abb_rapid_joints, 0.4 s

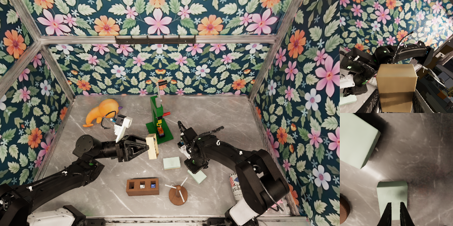R joints 31 91 52 -46 2 -8, 240 -172 50, 10 1 -100, 62 -78 5, 11. L joints -31 71 31 59 57 -58, 200 20 320, 1 -99 16, -75 10 66, 46. Camera -125 -60 885, 64 0 -77, -1 -100 -1
T_ROB_R: MoveAbsJ [30.6,90.8,52.4,-46.5,2.2,-8.2], vmax, fine, tool0;
T_ROB_R: g_MoveTo 10.8;
T_ROB_L: MoveAbsJ [-30.7,71.4,30.5,58.9,57.5,-57.7], vmax, fine, tool0;
T_ROB_L: g_MoveTo 46.0;

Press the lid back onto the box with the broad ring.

T_ROB_R: MoveAbsJ [30.0,90.3,53.5,-53.0,0.5,-10.2], vmax, fine, tool0;
T_ROB_R: g_MoveTo 9.8;
T_ROB_L: g_MoveTo 42.8;
